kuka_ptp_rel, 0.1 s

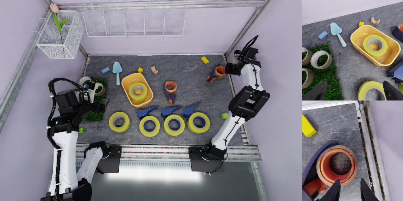R joints -22 134 118 -45 -7 -12, 538 -502 88, 50 -8 -86, -16 -99 0, 31. L joints 12 50 54 -48 23 21, 265 288 233, 71 -26 -65, -33 -94 1, 91. Camera 0 0 851, 38 3 -93, 2 -100 -3

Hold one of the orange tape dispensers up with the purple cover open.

R: PTP_REL {A1 0.00, A2 0.10, A3 0.18, A4 -0.21, A5 -0.10, A6 0.11}
R: GRIP(32.5)
L: GRIP(91.5)
